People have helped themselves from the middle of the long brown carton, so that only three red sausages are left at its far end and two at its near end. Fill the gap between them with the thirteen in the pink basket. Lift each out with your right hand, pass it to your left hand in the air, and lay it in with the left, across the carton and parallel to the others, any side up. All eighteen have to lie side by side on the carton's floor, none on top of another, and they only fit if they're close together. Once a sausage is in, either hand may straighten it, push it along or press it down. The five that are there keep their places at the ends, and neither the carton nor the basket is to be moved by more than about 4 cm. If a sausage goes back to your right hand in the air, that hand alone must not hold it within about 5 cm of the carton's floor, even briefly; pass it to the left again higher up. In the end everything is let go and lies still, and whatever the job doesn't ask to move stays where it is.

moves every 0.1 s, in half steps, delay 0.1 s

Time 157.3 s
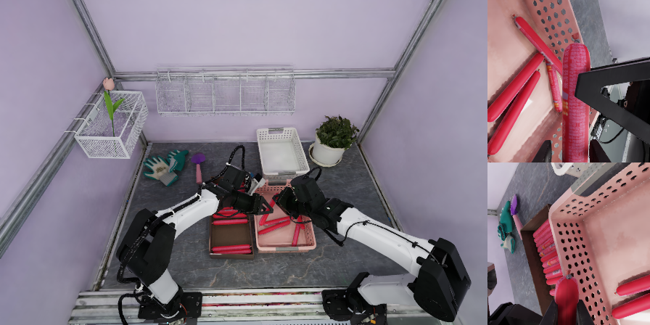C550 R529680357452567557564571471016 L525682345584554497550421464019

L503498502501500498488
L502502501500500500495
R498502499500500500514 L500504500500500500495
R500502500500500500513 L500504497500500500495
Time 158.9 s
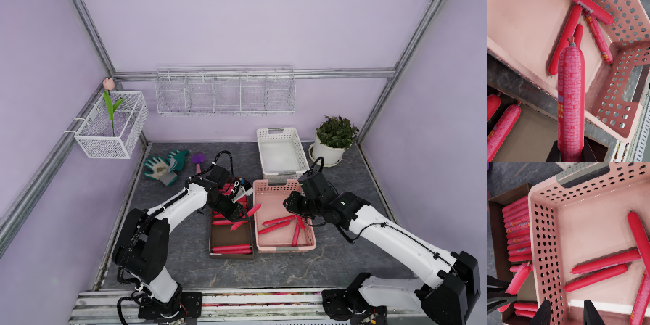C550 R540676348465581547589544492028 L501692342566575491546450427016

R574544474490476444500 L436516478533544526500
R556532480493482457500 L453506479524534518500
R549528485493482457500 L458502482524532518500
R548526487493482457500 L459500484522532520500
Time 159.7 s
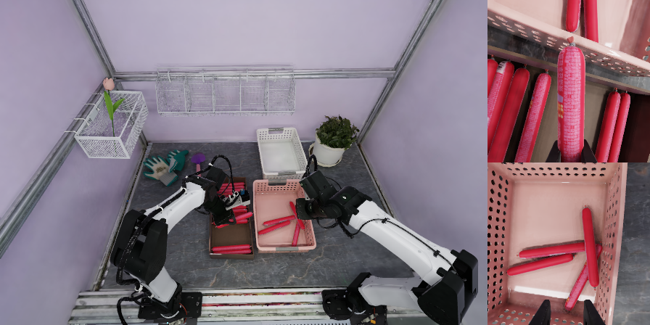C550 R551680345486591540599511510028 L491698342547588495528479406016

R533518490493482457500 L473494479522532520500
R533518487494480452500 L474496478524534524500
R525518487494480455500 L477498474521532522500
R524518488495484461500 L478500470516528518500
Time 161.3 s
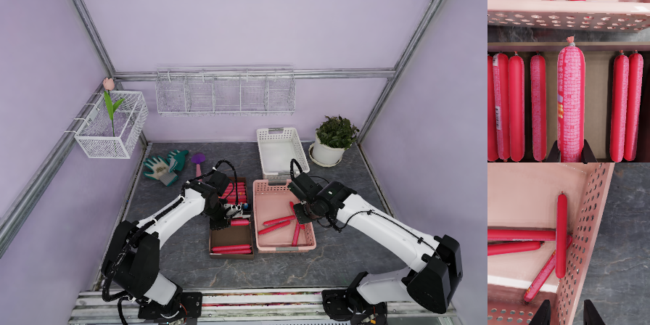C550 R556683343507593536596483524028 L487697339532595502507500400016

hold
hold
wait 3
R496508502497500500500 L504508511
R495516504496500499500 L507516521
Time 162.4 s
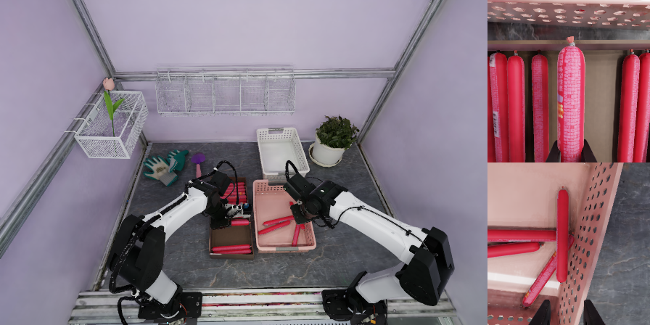C550 R555692344513595529595479524028 L487705342531595500507498400016

R496552499487504500500 L505556514
R496544499487504500500 L506542512504502495500
R496544499486506499500 L507534511505500494500
R497538498486504499500 L504528508
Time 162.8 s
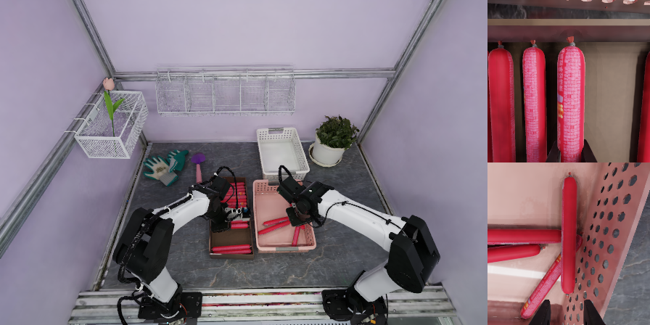C550 R554697344516596524594478525028 L487711342532595501507499400016

R500536497484506498500 L502522504
R500530500484506498500 L504512508
R502522501486506499500 L502510507
R500520503484506498500 L501508511
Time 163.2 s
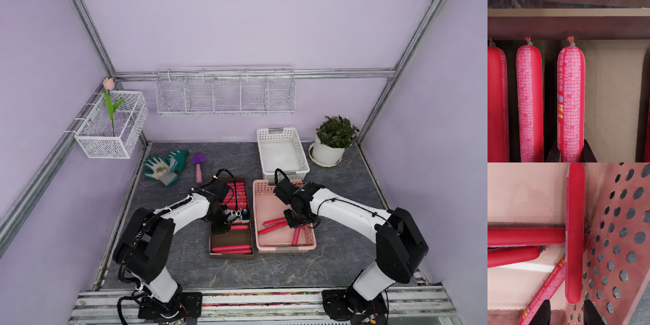C550 R554704344520597517594476525028 L487713341532595501507499400016

R500516503486506499500 L502508517
R500512503486506499500 L504506518
R504514501487506500500 L504506524
R506514499487504500500 L505504529
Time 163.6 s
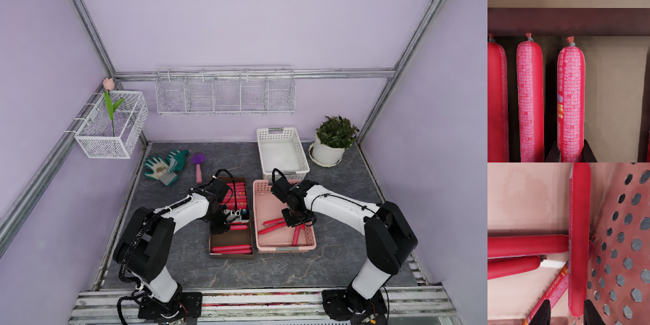C550 R553705345521597513594476524028 L486713341532595501507499400016

R504512501490504500500 L507502531
R504512498492502501500 L506502525
R505512496493502502500 L506502518
R505508496493502502500 L506502515
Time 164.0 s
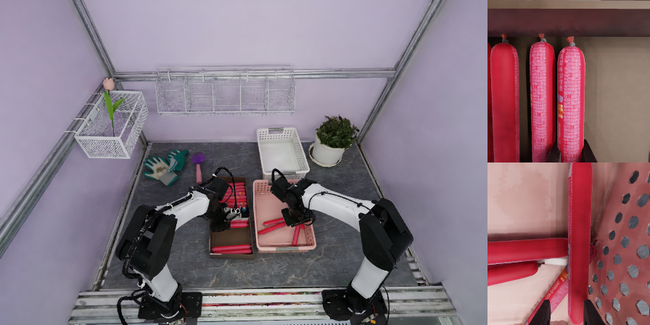C550 R554707346522597511594476524028 L486713344532595502507499400016

R505508496493502502500 L505502514
R504508495493502502500 L505502514
R504508495493502502500 L506504512
R504508495493502502500 L505502509
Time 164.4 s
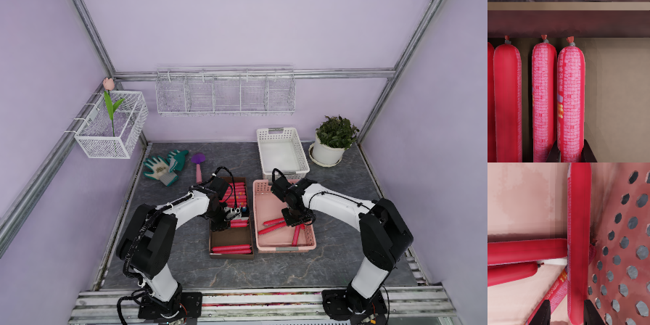C550 R554707346522597511594476523028 L486713345533594501507499400016

R504508495 L504502505
R504506495 L502500504
R501504496
R502502497
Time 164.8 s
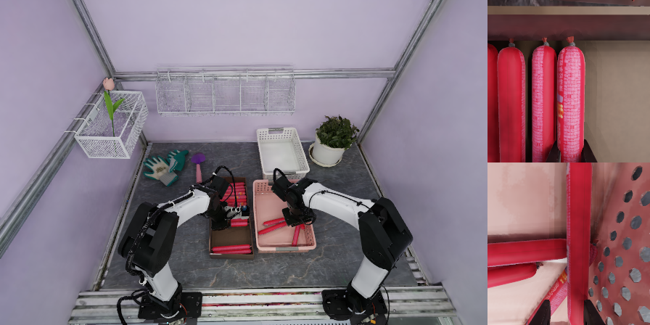C550 R554708346521597509595478522028 L487714345533594501507498400016

hold
hold
hold
hold
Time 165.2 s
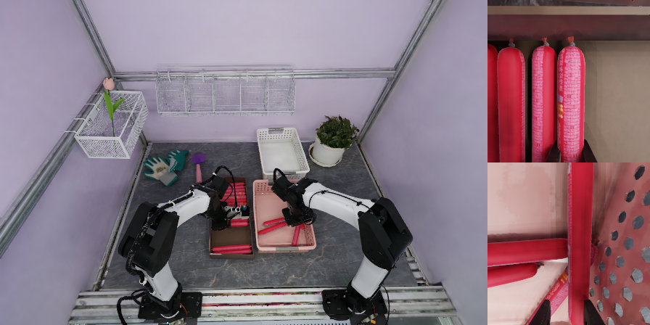C550 R554708346521598508595478523028 L487714345533594501507498400016

hold
hold
hold
hold
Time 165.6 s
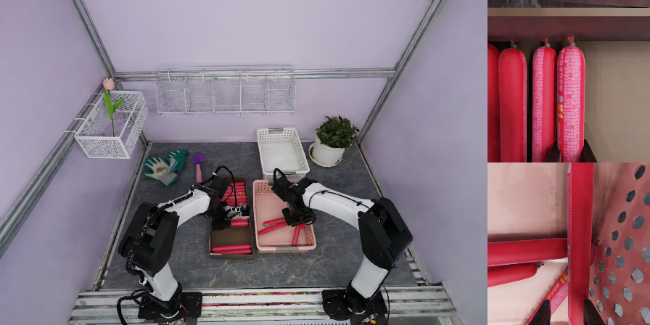C550 R554708345521597508595478523028 L487714345533594501507499400016

R506500499
R508500499501500498500
R510510500498502496500
R509516502495502494500
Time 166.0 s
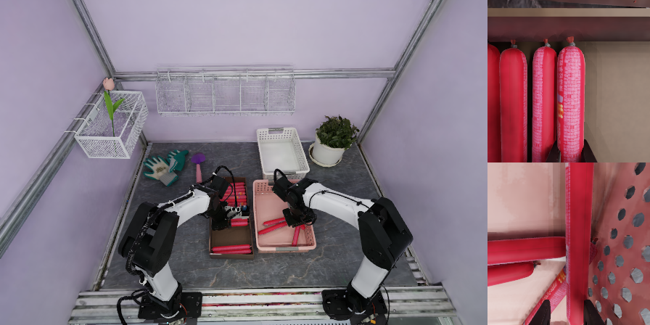C550 R555709345522597507595477523028 L487714345534594501507499400016

R506524505493502492500 L500500500499500502514
R506528505493502492500 L500500500499500502509
R501514508 L500500500499500502505
R501510508 L498504496
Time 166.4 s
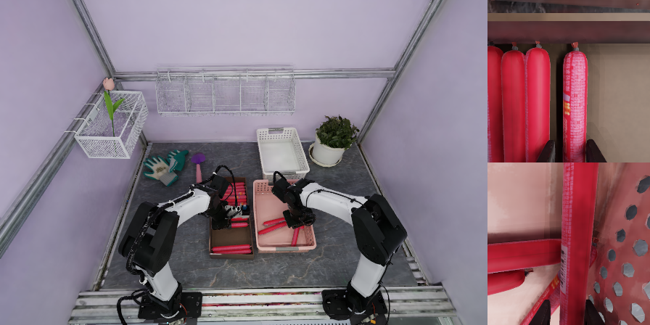C550 R556712344525597503594475523028 L487713346534594502507499400025

R501510508 L496496495
R501510508 L498488496
R501510508500502497482 L498470493
R501510508500502497482 L498456493497498500500
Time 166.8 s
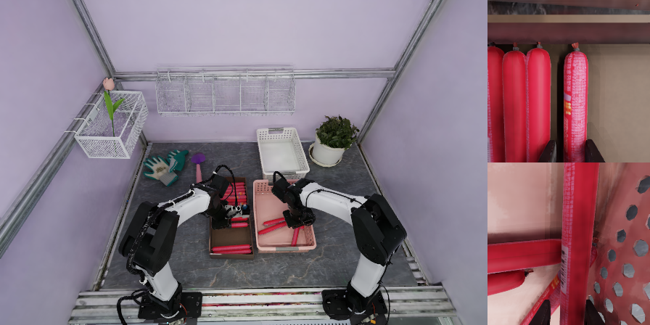C550 R556712344525597502594475523018 L487712346533594501507498400025

R501510511501502498489 L504450488491490495500
R501508511504500498494 L512444484487482490500
R499498512508500503495 L525442484482474484500
R497490510511500506495 L534442486479468481500
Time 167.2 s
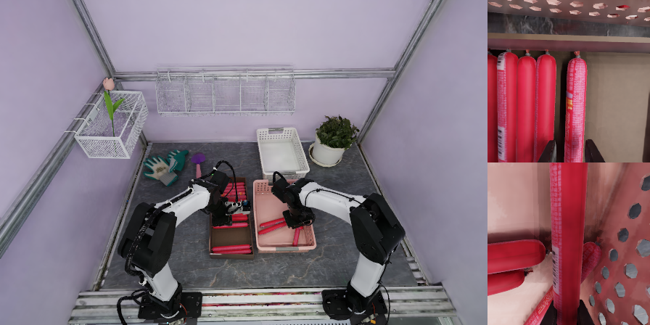C550 R556712344525597501594475523016 L489707346536593499512494401025

R491460511516504515505 L539442490478466480500
R487432510519510525500 L539442490476466479500
R483428512519510525500 L529456489479474484500
R478412503518514529500 L527460488479474484507
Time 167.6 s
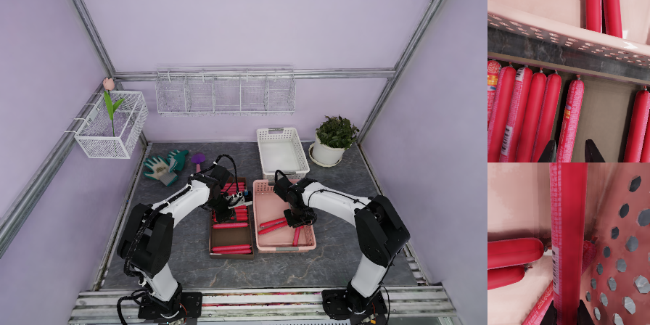C550 R556708345520598505596480520016 L493700348544590498527484405025

R473404492514516531500 L527462488479474484507
R475404490514518531500 L526464490481478485505
R467394490515520537500 L529458492481476485500
R463392489515522539500 L532454492479474484500
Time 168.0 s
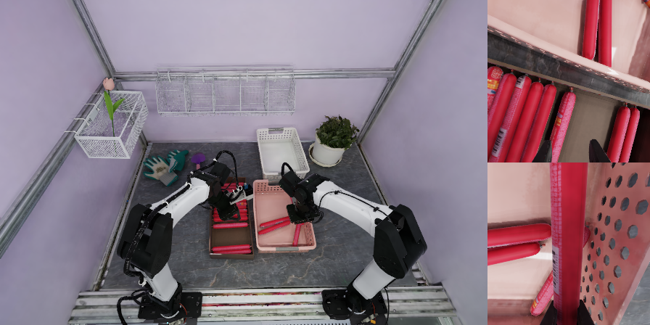C550 R554697343509599509599490514016 L496696348550587496536475410032

R466410491513520533500 L527462491483478486500
R444428494513520533500 L529464489481478485500
R421444494511520534500 L529464489481478485500
R412454495511520534500 L530462491484478485500
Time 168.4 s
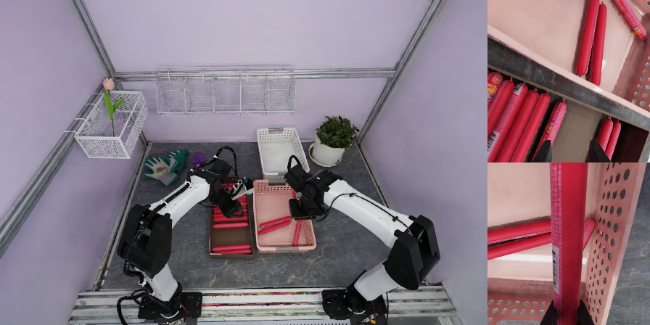C550 R548689341498599511600502504016 L500692348556583495546464419032

R398450504513520538500 L532458492484478485500
R391450516516522541500 L533454493484476482500
R394450522516522541500 L532452497486478482500
R403460513517524544500 L536444500488474480500
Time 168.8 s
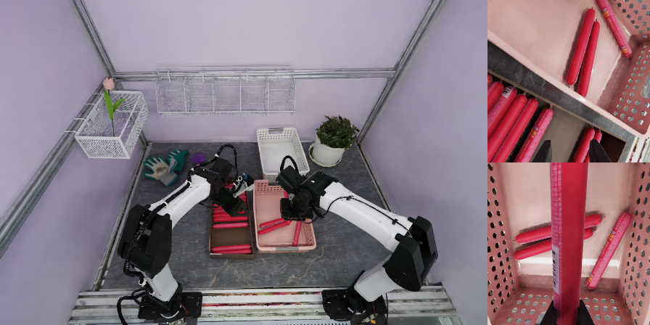C550 R537686341487598515599513497016 L502689348560580494552455427032

R416466503516526545500 L539438502486472479500
R423466498516528551500 L552420505486468476500
R425460495518528555500 L561408507485468473500
R436450504519522548500 L550422504490476480500
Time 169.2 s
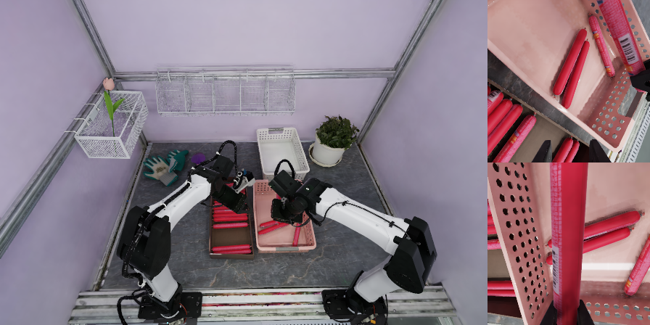C550 R529688339476595520595527486016 L508683349566575496559445440032

R437444509520522549500 L551430507489476479500
R440444509520522549500 L549440508488474480500
R451452505518518542500 L542450508491478483500
R451446505517520546500 L540456514490476480500
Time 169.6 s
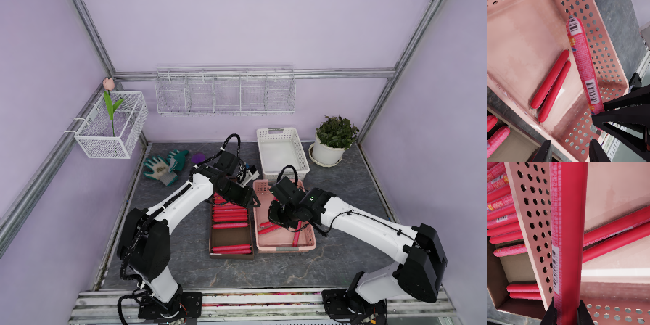C550 R525687339466590527589540478016 L514677350571570498561437452032

R451442510519522550500 L538462520489472479500
R457444510518518545500 L531468516494478482500
R458444508520516543500 L523482503494480482500
R460442509520516543500 L515496491492480484500
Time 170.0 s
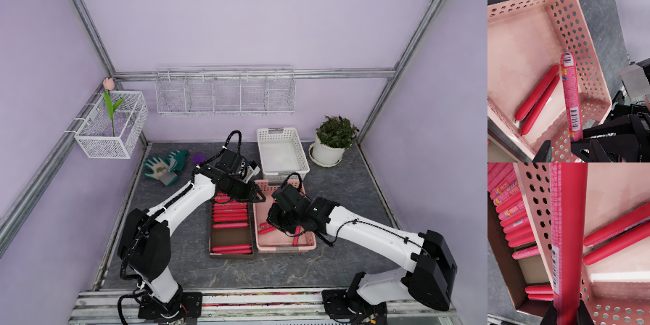C550 R522687338457584533581552472016 L518675353575566503562431463032

R465448506521516542500 L509500485489480484500
R470446509520514536500 L513488490497486485500
R471446511520512533500 L514480495501488486500
R473448509518512532500 L512482494504492485500
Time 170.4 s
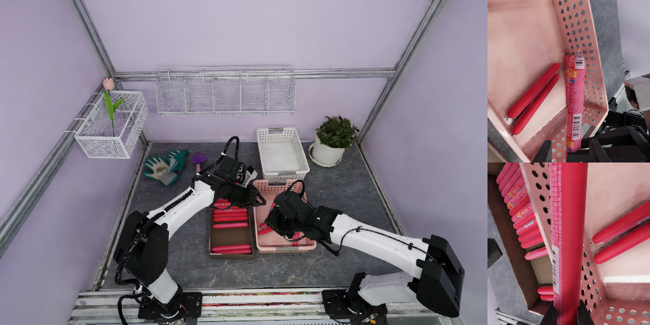C550 R520687337452579538574560469016 L518678351577563505562426474032

R478454503518510529500 L510488487503492487500
R479454501516508528500 L509488489503494490500
R479450507516506525500 L509482492505496491500
R479446511516506522500 L509478495507498491500
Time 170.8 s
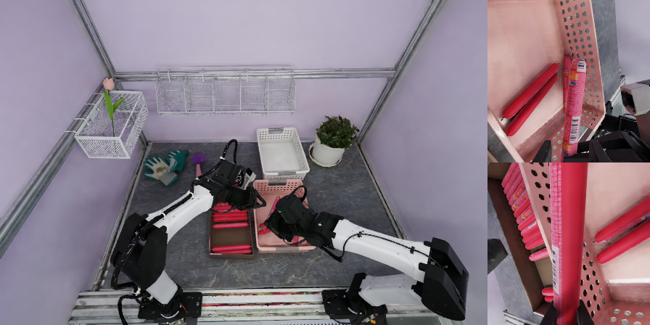C550 R520689336450576540570563467016 L518679350578562507562424479032

R479446511515504519500 L506480495508500493500
R480448510515502519500 L505482494508500493500
R481448508514502518500 L506482495508500493500
R484454508512502517500 L506484495506500495500
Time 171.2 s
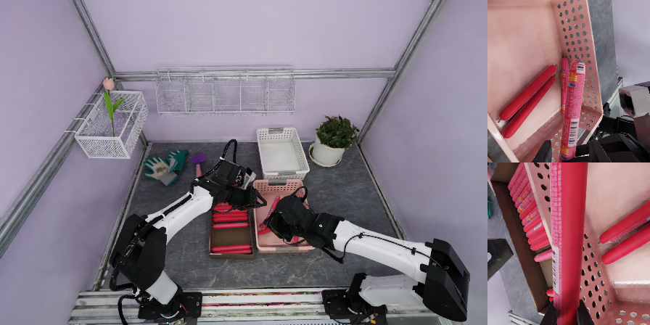C550 R519686337447573543567567469016 L518678350580560508560423478032

R488470506509502512500 L505488496
R492486504504500505500 L503496500
R496498502
L497504500
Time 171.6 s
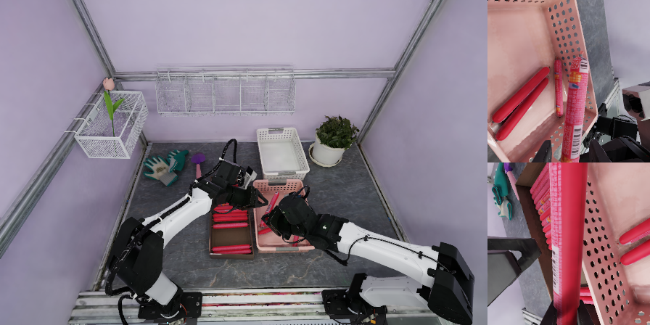C550 R518682338444568546563572471016 L519676349581558509559423476032

L497504500
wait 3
L506502502506506502500
L514502505513512503500
L528510507515516504500
L541518509512520504500
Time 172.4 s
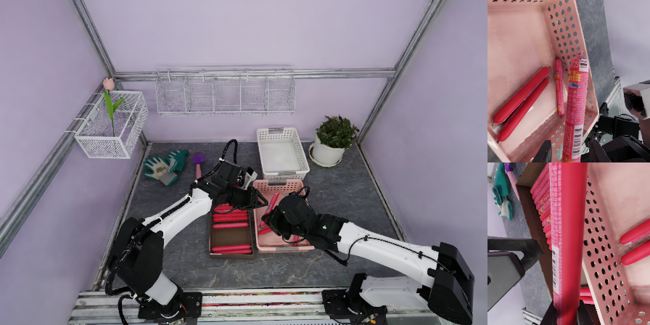C550 R518682338443568546563572471016 L520677349581558508558424472032

L547526511506518505500
L546530513504514505500
L531520509502508504500
L520510510503506502500
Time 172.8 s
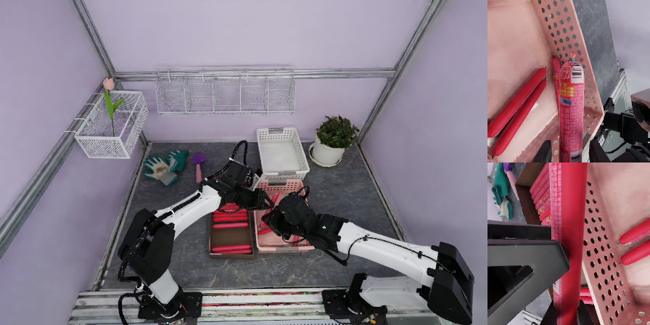C550 R517682338444569546563572471016 L526681349580560502558425467032

L510502513
L507500513
L506504512
L507506511
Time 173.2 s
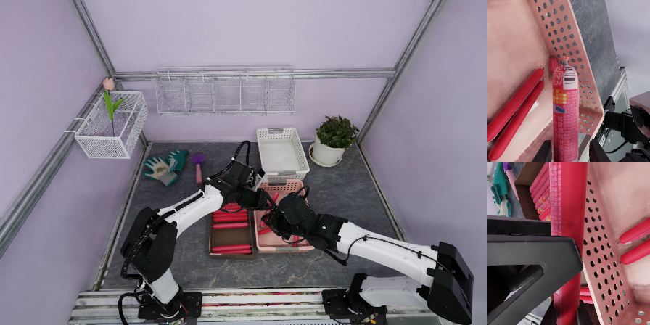C550 R517682337443569546563572471016 L527680349580560502557426465032

L505506509502500501478
L502506504499500502478
L500502503499500502488
L502498501500500500495
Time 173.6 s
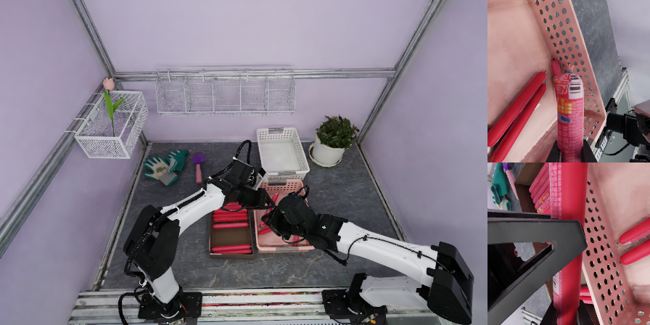C550 R517682337444569546564571471016 L527681350579561503558426465016

R500498500500500500514 L500500497500500500495
R500498500500500500513 L498502496500500500495
R506494495499500494508 L489510494503504502505
R512490491497500490500 L481518495506510505500
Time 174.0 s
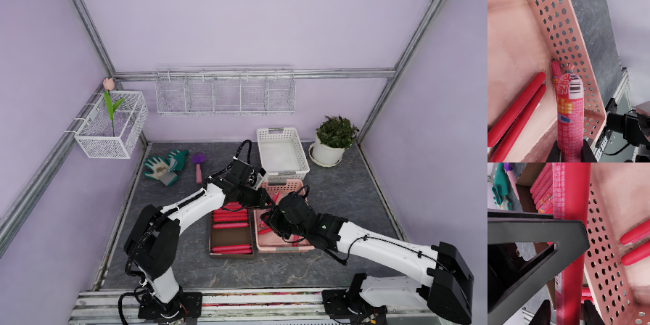C550 R517682338444569546564571471028 L527681350579561502557426464016

R536496477493500479500 L455528483516520512500
R560504466491500470500 L432536467519530518500
R571514464490500464500 L412538457521534522500
R575514469491502463500 L402528444521536522500
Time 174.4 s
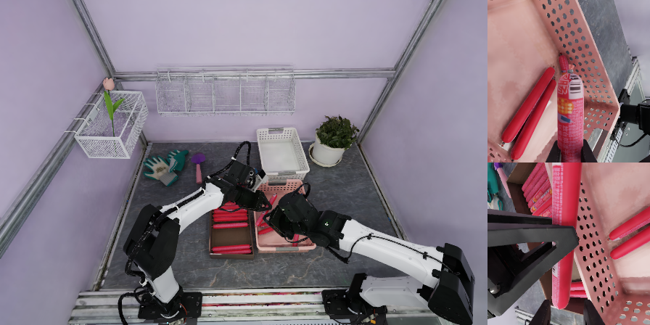C550 R522681335450576542571563469028 L521686349575566499557434451016

R563512478493502467500 L416512442521532516500
R553506488493502464500 L418514446524534518500
R542498495492502461500 L418524452524538521500
R551500497490502457500 L418536456526540525500
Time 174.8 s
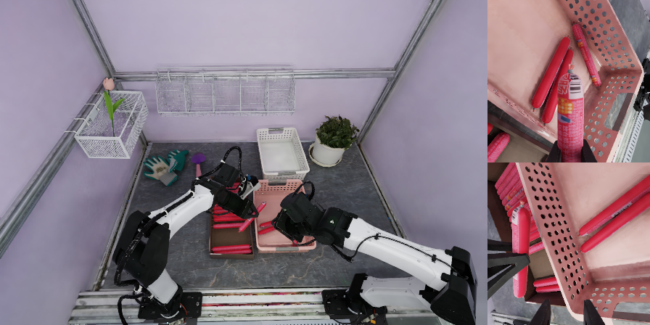C550 R528680333461584538579552467028 L510688343569572496553446435016

R566514490490502451500 L422540457528542527500
R582524483487502449500 L431536459528544527500
R582522483487502449500 L437528464529544525500
R564518489491502460500 L452518473521532519500
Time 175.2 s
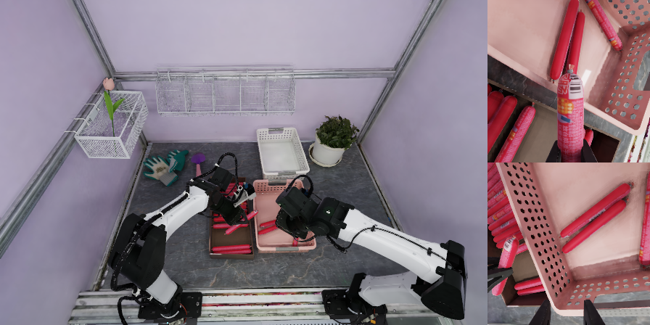C550 R533680331477591533587535466028 L501693340559580494543463418016

R560516491491502460500 L455516473520530520500
R559514493491502460500 L460514474520530520500
R552510495494504465500 L464512475516524518500
R549508495494504462500 L465512473516526518500
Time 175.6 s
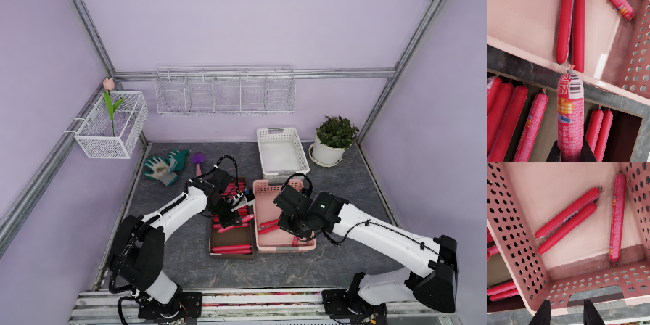C550 R538681330491596528592519466028 L497695339551586496532478408016

R551508494492504461500 L464512475517526521500
R544506496493502464500 L470510474514526518500
R545508494492502461500 L472510473517530521500
R545506494492502455500 L474510472520532523500
